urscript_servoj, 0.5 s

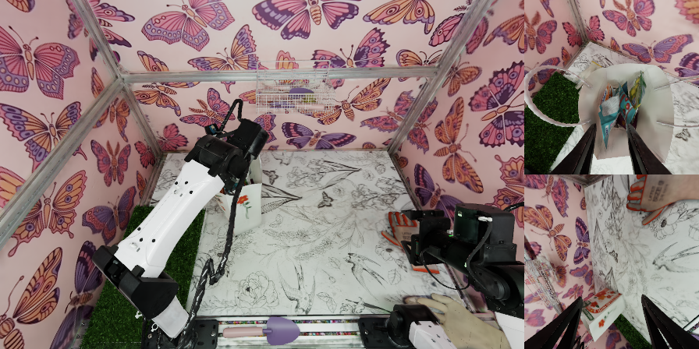R joints 1 40 61 -65 -3 88, 197 -294 273, 72 5 -70, -70 -4 -72, 78. L joints -35 99 113 -79 -37 -53, 360 178 324, 63 29 -72, 45 -89 3, 41. Camera -52 69 798, 64 0 -77, -1 -100 -1
servoj([0.0136, 0.7012, 1.0602, -1.1381, -0.0461, 1.5326]) # right
rq_move(42) # right
servoj([-0.6160, 1.7196, 1.9799, -1.3820, -0.6445, -0.9324]) # left
rq_move(144) # left

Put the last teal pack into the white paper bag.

rq_move(41) # right
servoj([-0.5002, 1.5161, 1.9361, -1.2823, -0.3476, -0.3910]) # left
rq_move(145) # left
